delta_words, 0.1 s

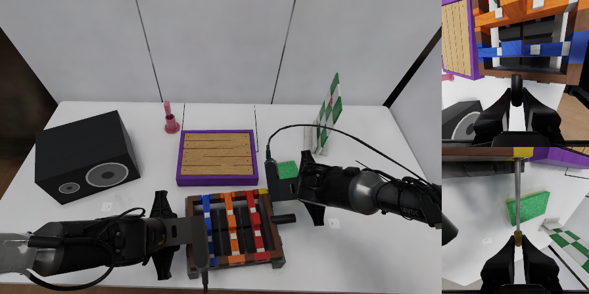R 218 557 297, 28 86 43, -10 -42 90, 14. L -105 558 189, 13 93 35, 10 34 -93, 21. Camera 637, 0 79 61, 100 0 0

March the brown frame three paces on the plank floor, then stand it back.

R left 14 down 1 near 1 tipleft 1 close 14 L right 2 down 1 tipaway 0 close 21
